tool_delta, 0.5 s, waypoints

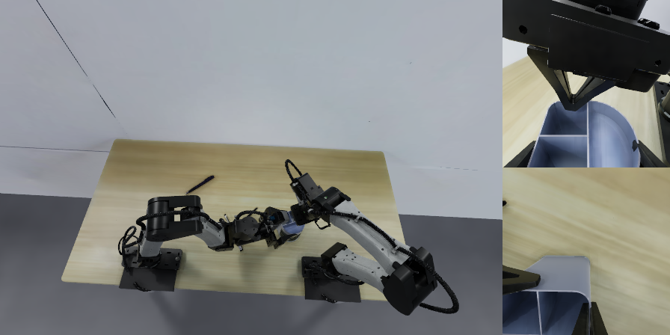R 182 877 324, -8 97 23, 95 0 32, 2. L 135 885 292, 93 21 31, 31 0 -95, 81. Camera 979, 1 86 50, 100 -1 0

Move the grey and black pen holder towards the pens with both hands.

R499498503501499500522 L492501499499498500513
